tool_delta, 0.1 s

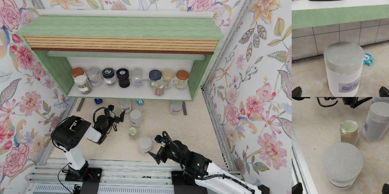R 49 736 246, -72 49 49, 57 1 82, 94. L -197 779 518, 37 13 92, 93 1 -37, 94. Camera 891, 0 78 63, 100 0 0

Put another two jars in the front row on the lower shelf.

R491501502499498501501 L508504505498504499501
